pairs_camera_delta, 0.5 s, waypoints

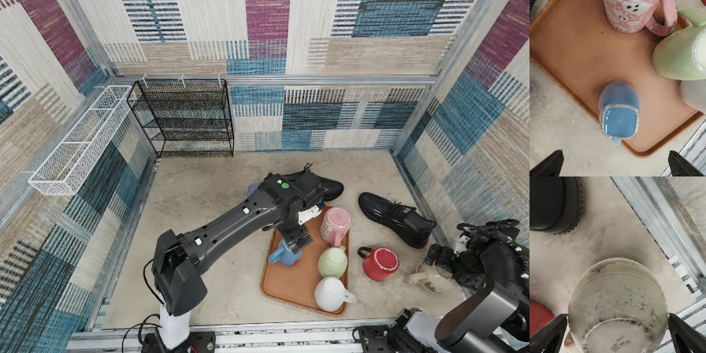R 533 283 687, 12 52 84, 78 47 -40, 92. L 75 169 678, 16 55 82, 52 66 -54, 92. Camera 799, -1 -63 -77

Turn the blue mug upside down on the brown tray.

R: position x=-8 y=-18 z=-27 rotation rx=+0.1 ry=+0.3 rz=-0.5 | L: position x=+12 y=+27 z=+40 rotation rx=-0.6 ry=-0.2 rz=+0.2 grip=+1
